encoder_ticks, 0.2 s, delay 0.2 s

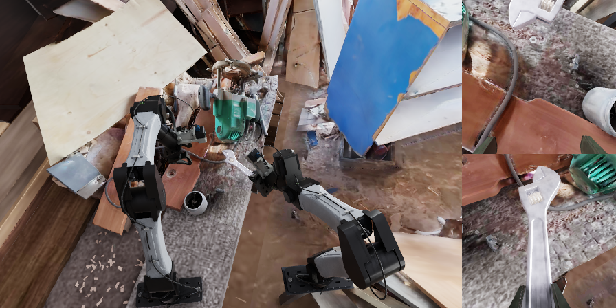R joints 17 78 37 -2 -20 -16, 325 -66 113, 55 53 -64, 68 -73 -2, 21. L joints 0 123 116 -85 28 89, 407 148 156, -4 -47 -88, -100 -1 4, 69. Camera -123 37 973, 53 -3 -85, -9 -100 -2
2247,2937,2470,2022,1820,1863,21,2044,3449,3368,1083,2369,3063,69

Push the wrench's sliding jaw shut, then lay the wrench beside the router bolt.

2415,2924,2448,2027,2193,2176,0,2097,3340,3271,1111,2386,3014,70
